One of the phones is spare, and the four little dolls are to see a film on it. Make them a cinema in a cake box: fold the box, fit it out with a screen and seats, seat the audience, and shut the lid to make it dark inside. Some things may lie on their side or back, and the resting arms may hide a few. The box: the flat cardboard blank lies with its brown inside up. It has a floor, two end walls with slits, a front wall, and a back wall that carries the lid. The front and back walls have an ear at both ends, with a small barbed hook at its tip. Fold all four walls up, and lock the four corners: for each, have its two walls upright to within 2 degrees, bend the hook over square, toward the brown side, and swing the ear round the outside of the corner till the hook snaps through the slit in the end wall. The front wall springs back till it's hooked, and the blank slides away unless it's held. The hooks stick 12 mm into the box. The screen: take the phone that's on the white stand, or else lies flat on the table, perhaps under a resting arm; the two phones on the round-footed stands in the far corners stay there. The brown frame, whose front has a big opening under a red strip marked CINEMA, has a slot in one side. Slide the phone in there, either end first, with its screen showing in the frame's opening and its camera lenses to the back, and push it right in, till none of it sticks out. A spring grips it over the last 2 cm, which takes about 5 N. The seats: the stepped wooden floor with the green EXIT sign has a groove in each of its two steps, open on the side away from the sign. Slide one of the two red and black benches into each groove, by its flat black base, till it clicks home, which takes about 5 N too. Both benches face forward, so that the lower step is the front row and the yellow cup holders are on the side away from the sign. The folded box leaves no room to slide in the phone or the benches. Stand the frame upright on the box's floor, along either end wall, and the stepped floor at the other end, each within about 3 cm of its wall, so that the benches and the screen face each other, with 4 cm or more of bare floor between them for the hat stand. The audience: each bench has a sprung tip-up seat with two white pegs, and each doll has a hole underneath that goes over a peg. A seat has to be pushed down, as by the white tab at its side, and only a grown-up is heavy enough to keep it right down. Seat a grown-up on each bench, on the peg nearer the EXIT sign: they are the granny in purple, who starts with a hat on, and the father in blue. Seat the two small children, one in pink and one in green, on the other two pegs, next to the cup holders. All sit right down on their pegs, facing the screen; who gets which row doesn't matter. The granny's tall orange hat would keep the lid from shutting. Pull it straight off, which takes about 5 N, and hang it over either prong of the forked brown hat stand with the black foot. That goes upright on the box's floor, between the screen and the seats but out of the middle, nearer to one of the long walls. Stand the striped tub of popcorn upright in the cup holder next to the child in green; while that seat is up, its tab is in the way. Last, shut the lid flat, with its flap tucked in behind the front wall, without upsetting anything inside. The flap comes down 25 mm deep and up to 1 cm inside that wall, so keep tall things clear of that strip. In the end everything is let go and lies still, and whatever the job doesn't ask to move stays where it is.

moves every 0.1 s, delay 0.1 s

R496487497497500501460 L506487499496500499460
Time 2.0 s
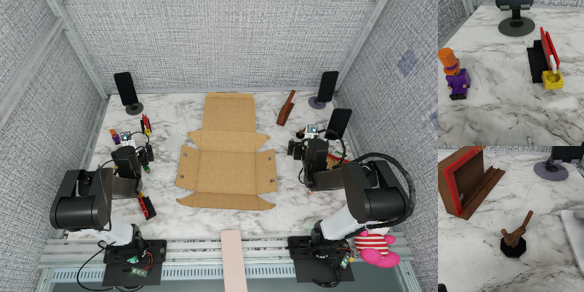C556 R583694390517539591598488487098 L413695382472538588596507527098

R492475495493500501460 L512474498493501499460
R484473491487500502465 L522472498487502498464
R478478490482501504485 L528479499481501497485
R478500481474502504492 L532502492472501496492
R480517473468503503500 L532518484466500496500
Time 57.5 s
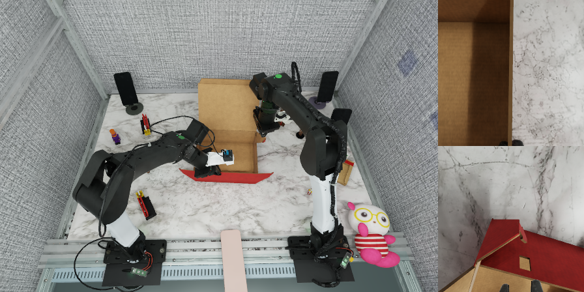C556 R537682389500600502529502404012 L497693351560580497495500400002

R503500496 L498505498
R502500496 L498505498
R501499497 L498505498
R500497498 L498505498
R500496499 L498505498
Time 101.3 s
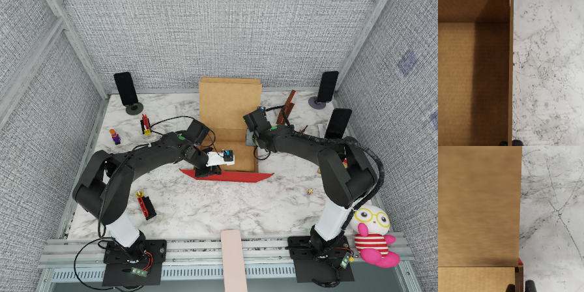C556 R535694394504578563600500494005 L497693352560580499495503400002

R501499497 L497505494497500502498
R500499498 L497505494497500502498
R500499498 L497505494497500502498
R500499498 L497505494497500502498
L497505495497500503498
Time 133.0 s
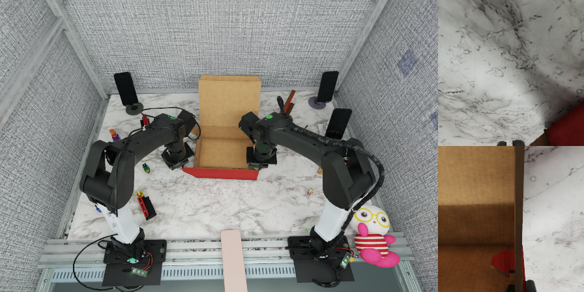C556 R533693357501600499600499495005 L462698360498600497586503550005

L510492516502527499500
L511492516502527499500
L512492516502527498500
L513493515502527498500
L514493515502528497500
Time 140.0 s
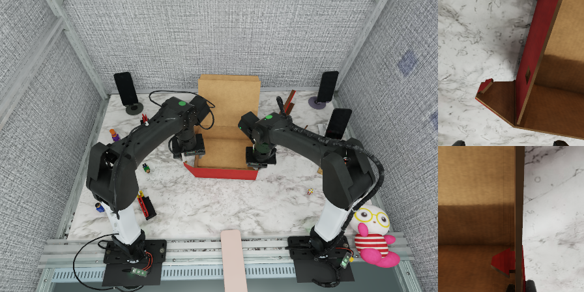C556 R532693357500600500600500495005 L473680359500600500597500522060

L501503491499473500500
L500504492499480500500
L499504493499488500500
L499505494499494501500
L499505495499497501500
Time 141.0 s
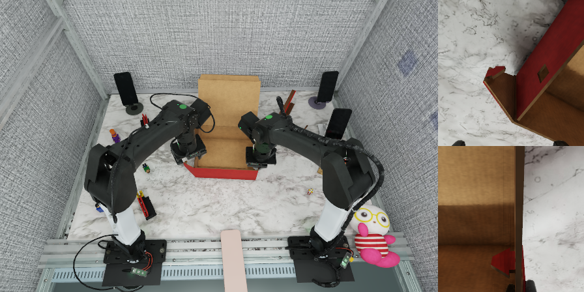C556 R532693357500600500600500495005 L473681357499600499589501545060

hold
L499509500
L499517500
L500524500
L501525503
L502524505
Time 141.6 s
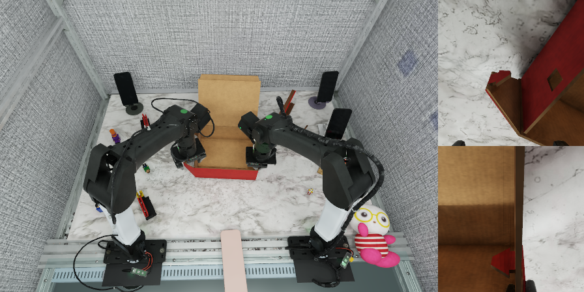C556 R532693357500600500600500495005 L472686356498600498589502545060

L503523505
L503519505
L502512505
L502508504
L501506503
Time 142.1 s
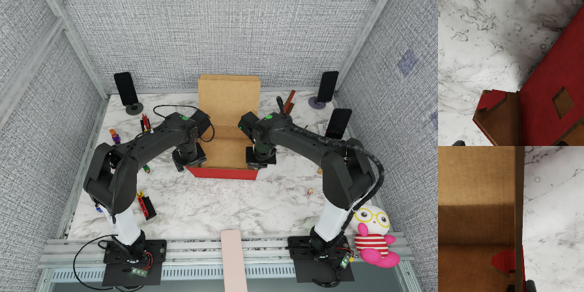C556 R532693357500600500600500495005 L473692357500600500589500545060

L500506501
L500506500
L500506500
L500506500498500501494
L501505501498500501494
L502504502498501501489
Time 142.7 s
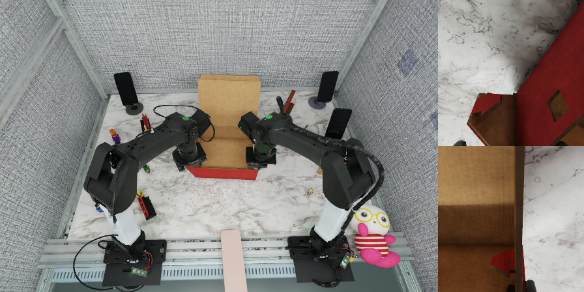C556 R532693357500600500600500495005 L473693357500600500589500545057

L503501503499501500493
L504498505500502500491
L505496507501502499494
L505496508501505499491
L505495508501508499493
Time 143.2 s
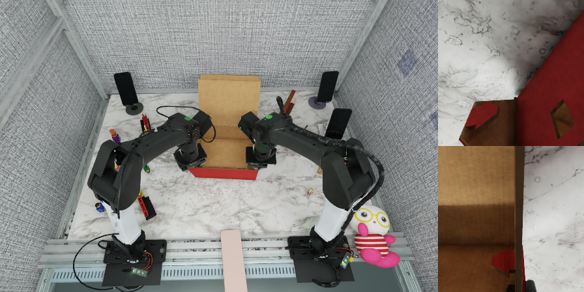C556 R532693357500600500600500495005 L473695357498600498589502545042

L504495508501511499491
L503495508501513499494
L503495508501514499491
R498500499 L503495509501515499494
R498500499 L503495509501516499491
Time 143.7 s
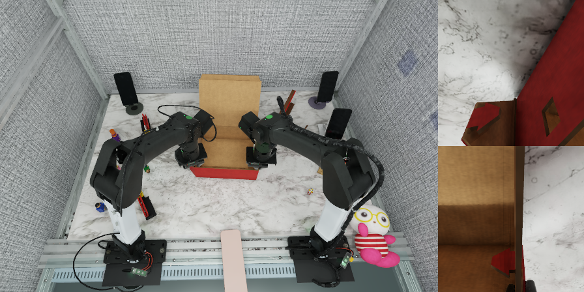C556 R533693357501600500600499495005 L474695358498600498595502532027

R498500499 L503494509501516499494
R498500499 L504494508501517499492
L504494508501517499494
L504495508501517498492
L503495507501516499494
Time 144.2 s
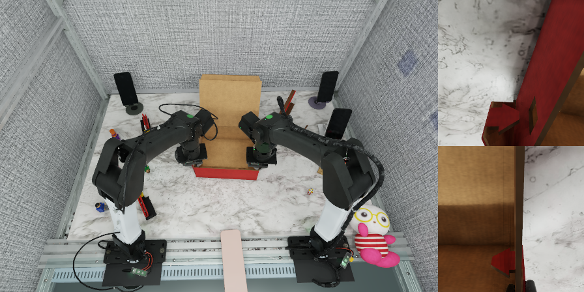C556 R533693357501600499600499494005 L474695359498600498599502515016

L503495506501515499494
L502496506501514499500
L502496506501513499500
L501496506500512499500
L502496505500509499500
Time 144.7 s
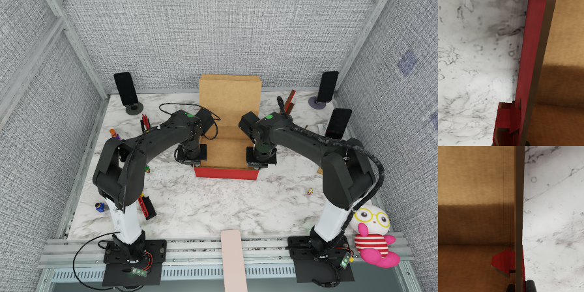C556 R533693357501600500600499495005 L475694360498600499600502501011

L502496505500506499500
L501496505501504499488
L502496505501503499488
L499497505501502500495
L499497505501500500495
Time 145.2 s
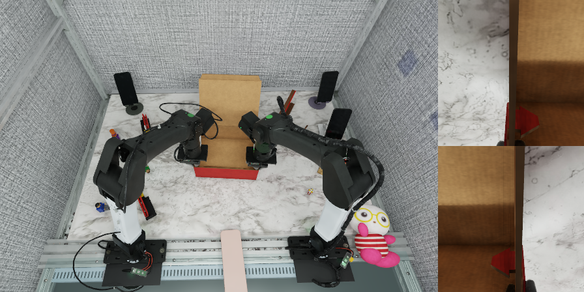C556 R532693357500600500600500495005 L475694360499600498600501494005

L499497504501500500495
L500498504
L500498503
L500499503
L501499502
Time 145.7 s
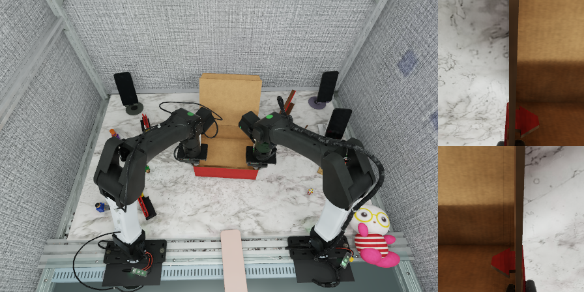C556 R532693357500600500600500494005 L475694361499600499600501493005

L501500502
L501500502
L501500502
L501500502
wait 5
R500502496 L501501499
R499503493 L502502496
R499504490500500500496 L502503493501501499496
R499505487 L501504491
R498506485500500500496 L501505488
R497505485 L499503487
R497503489 L499501489
R497504489500499500496 L499502489
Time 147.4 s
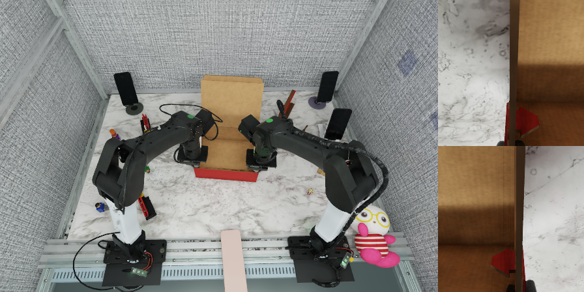C556 R532694354500600501600500492005 L475695359499600499600501491005

R497505488 L499503489500499500496
R497505488 L499503489
R497505490 L499503490
R497505492 L499503491
R497505492 L499503491
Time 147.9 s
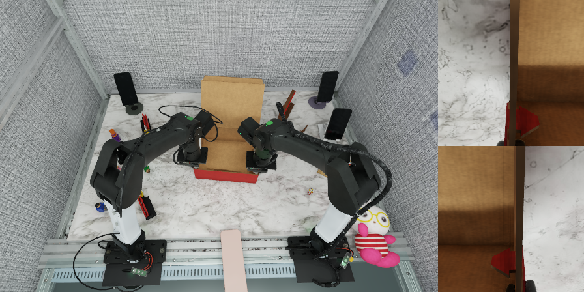C556 R532694353500600502600500491005 L475695358500600500600500490005

R498505492 L499502491
R498505492 L499503492
R499505493 L499503494
R499505494 L500502495
R499504495 L500502496
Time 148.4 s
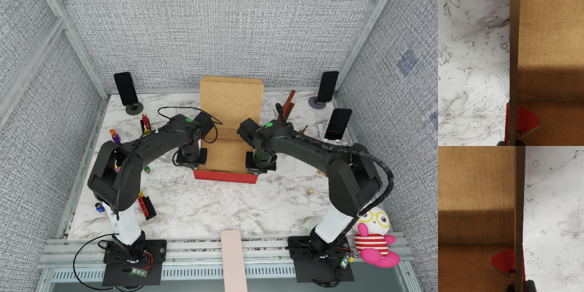C556 R532695353500600503600500492005 L475695357499600501600501491005

R500504495 L500502496
R500504496 L500502496
R500503496 L500502496
R500503496 L499502497
R500503496 L499502497
R500503496 L499502497
R500503496 L500502497
R500503496 L499502498
R500503496 L499502498
R500503496 L499502498
R500503496 L500502497
R500503496 L500502497
R500503496 L500502498
R500503496497500500522 L499502498
R500503496497500500522 L499502498
R500503496497501500517 L500502498
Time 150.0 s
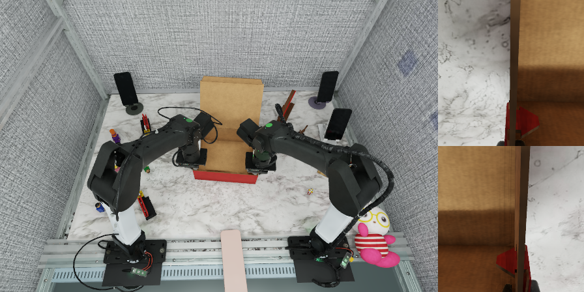C556 R531695352500600504600500495024 L475695356499600500600501492005

R503503497496503500500 L500502499
R504503497496503500500
R504503497496503500500
R504487497497503499500
R504471497497503499500
R504449500504503498500
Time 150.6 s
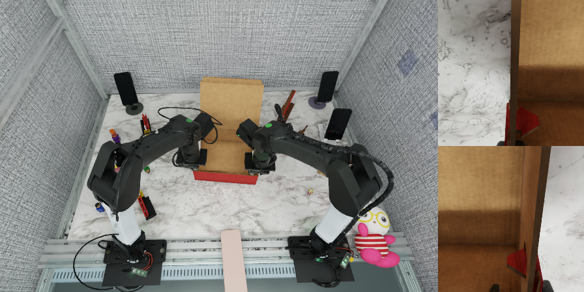C556 R531694352499600502600501495025 L475695356499600500600501492005

R504434504512502498500
R506442521519503498500
R508453541525504499500 L500502501500505501496
R511465556528505498500 L500502501500506501496
R511475566528505498500 L500502501500506501496
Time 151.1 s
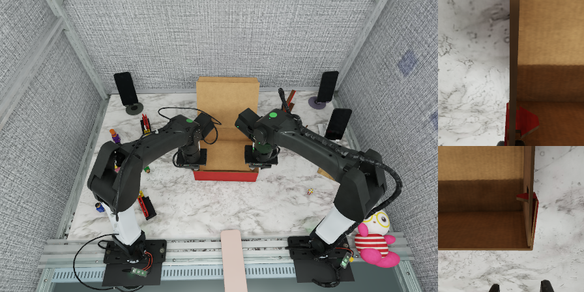C556 R530679351499600506600501496025 L475695356499600500600501497005

R508477572530504499500 L499502501500506500496
R504479578531504500500 L500502501500506500496
R501480570528503499500 L500502501500505500496
R500480572529503499500 L500502501500504501496
R501479574530503500500 L500501501500503501496
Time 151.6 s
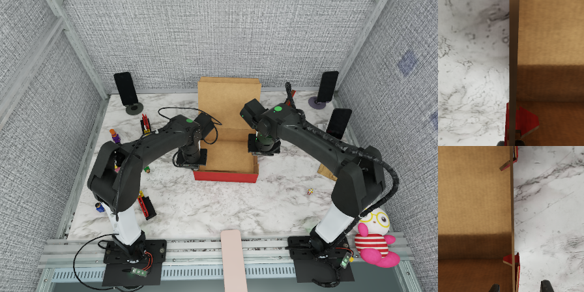C556 R533679365502598521600499495025 L475695356499600500600501494005

R503478576531504500500
R503478572530504500500
R502484561529504500500
R502488551527504500500
R504492543525505500500
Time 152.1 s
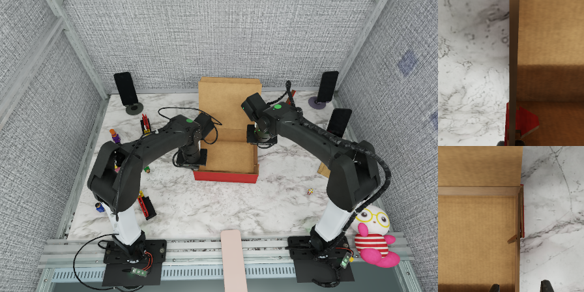C556 R533681380502593537600500496025 L475695356500600500600500494005

R504489540524506500500
R503484540524506501500
R503480539524506501500
R503479537523506501500
R503479536523506501500
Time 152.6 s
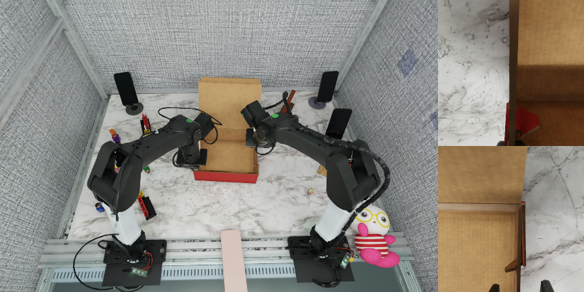C556 R534688383503589545600498497025 L475695356500600500600500494005

R503479535522506501500
R504476533521506502500
R504473532519506502500
R504471531518506502500
R504470529518506501500
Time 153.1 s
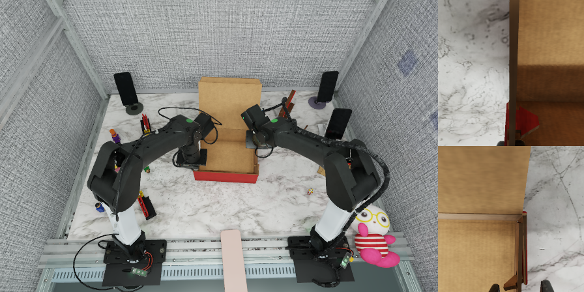C556 R534690385502587549600499497025 L475695356500600500600500494005

R504470528517506501500
R505471527517507501500
R504473525516506501500
R503475521513505501500
R502479516510504502500
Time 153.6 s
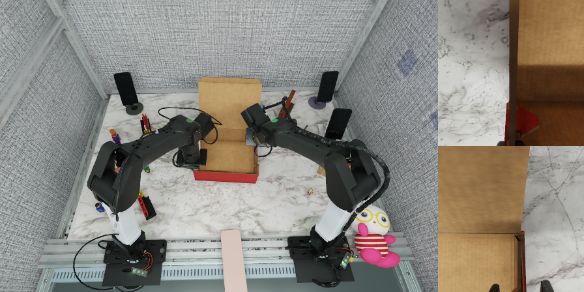C556 R534688388504583555600498495025 L475695356500600500600500494005

R501484511507503502500
R500489507505502501500
R498494504
R498498501
hold
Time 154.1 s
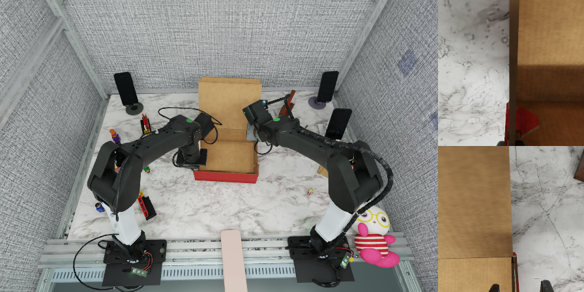C556 R535684392506578562600499492025 L475695356500600500600500494005

R498501499
R499501499
R499501499
R499502498
R499503498
R500502499
R501502499
R500502499
R499509499498499500500
R498514499
R499515499
R498519499498498500500
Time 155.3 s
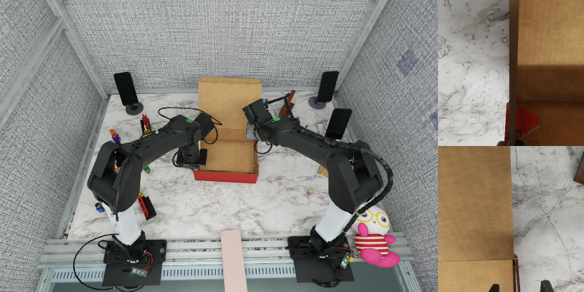C556 R535683393506578563600500491025 L475695356500600500600500494005

R498523499498497500500
R498527498497497499500
R498526497497497499500
R498525498497497499500
R499526497497497498500
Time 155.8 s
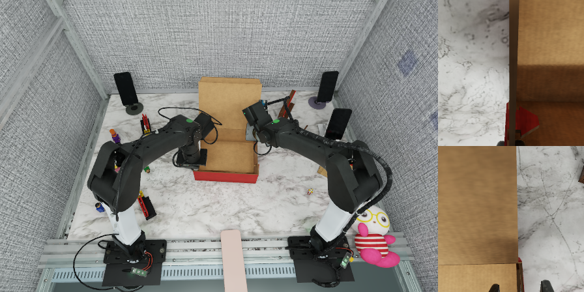C556 R534685393504577564600501492025 L475695356500600500600500494005

R499527497496497498500
R500527497496497498500
R500524497496497498500
R500522496496497498500
R500520496496497498500
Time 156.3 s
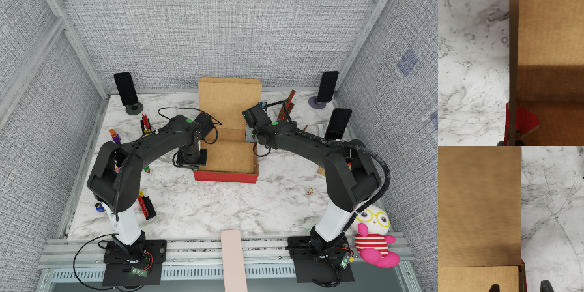C556 R534687393503577564600502492025 L475695356500600500600500494005

R501520496496497497500
R501520496496498497474
R501520496496498497474
R501518496496498498491
R502515495496498498500
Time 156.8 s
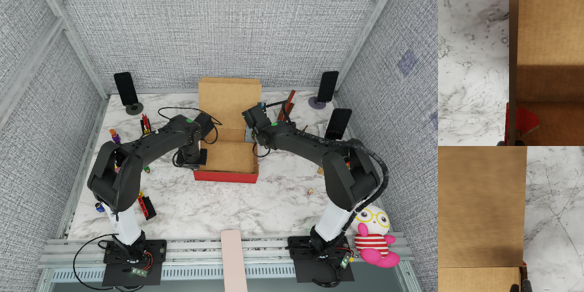C556 R533688394503577564600502493000 L475695356500600500600500494005

R502515494496499498500
R502514494495499498500
R503513494495499498500
R503512493495499498500
R503512493495500498500
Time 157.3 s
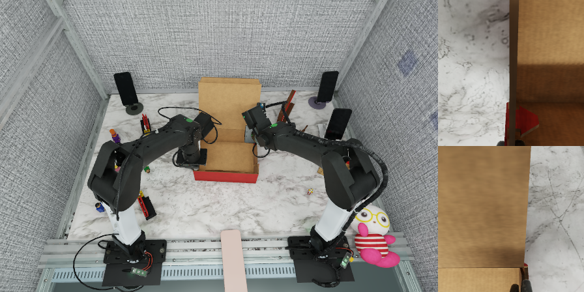C556 R533689394503576565600502494000 L475695356500600500600500494005

R504512493495500498500
R504512494495500498500
R503512494495500498500
R503511493495500498500
R504511493495500498500
R504511493495500498500
R504511493495500498500
R504511493495500498500
R504511493495500498500
R504511493495500498500
R504508493495500498500
R504505493495500498500
R504503493495500498500
R504500493495500498500
R504500493495500498500
R504501493495500498500
R504500493496500498500
R504500493496500498500
R504501493496500498500
R504501493496500498500
R504501493496500498500
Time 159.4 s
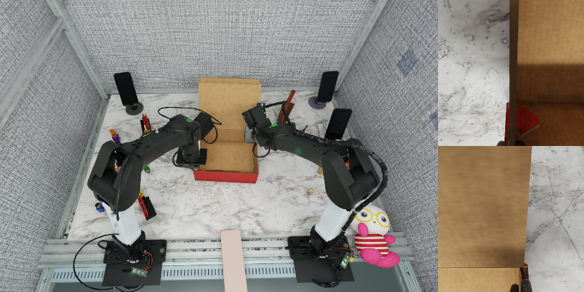C556 R533689394503576565600501494000 L475695356500600500600500494005

R503501494496500498500
R503500495
R502501497
hold
hold
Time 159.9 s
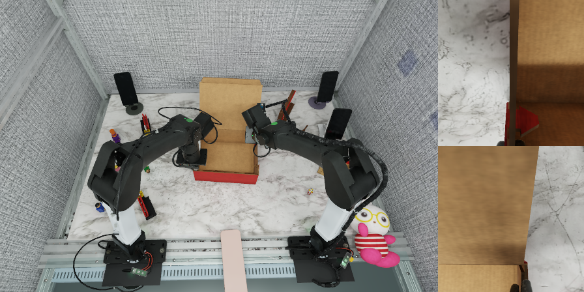C556 R534689393504578562600500494000 L475695356500600500600500493005

hold
R500499500500500500524
R500499500500500500524
R501500500501500500517
R498494507505501501500
R496488511507501503500
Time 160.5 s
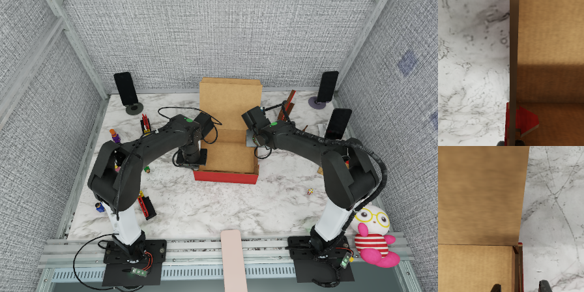C556 R535693389505583556600497496023 L475695356500600500600500493005

R495486513508501504500
R494489512508501503500
R495492511507501503500
R497496508506502502500
R499500505504502501500
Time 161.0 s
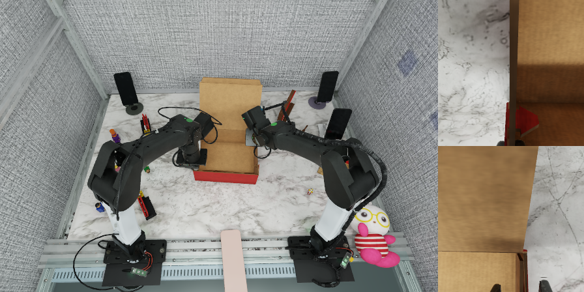C556 R534691391503581559600499496023 L475695356500600500600500493005

R500503503503502501500
R500504503503502501500
R500505503503502501500
R499505503503502501500
R499503504503502501500
